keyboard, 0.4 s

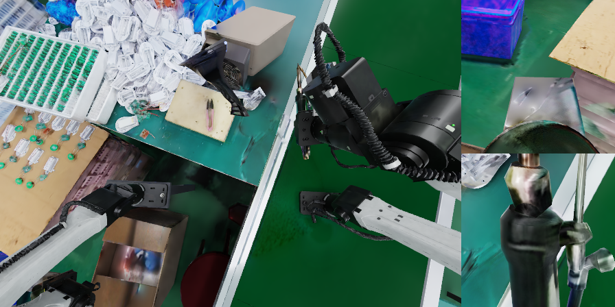R 172 392 143, -5 90 43, 99 0 12, 32. L -580 571 -326, -93 36 0, -2 -4 100, 56. Camera 552, -2 99 17, 100 2 0

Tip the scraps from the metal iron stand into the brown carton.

R> x32 L> d6 f41 s25 i3 x41
